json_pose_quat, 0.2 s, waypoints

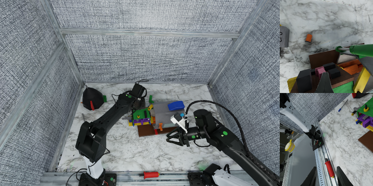R 149 -64 253, -1 90 -44, 77 -28 -57, 35. L 394 71 169, 45 -27 -85, -7 -96 27, 0. Camera -92 98 900, 63 -3 -78, -1 -100 3
{"right": {"position": [0.149, -0.064, 0.253], "rotation": [0.480, -0.767, -0.363, -0.222], "gripper": 0.035}, "left": {"position": [0.394, 0.071, 0.169], "rotation": [0.138, 0.962, -0.001, 0.235], "gripper": 0.000}}

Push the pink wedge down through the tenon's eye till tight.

{"right": {"rotation": [0.480, -0.768, -0.360, -0.226]}, "left": {"position": [0.387, 0.072, 0.194], "rotation": [0.133, 0.966, 0.000, 0.222], "gripper": 0.001}}
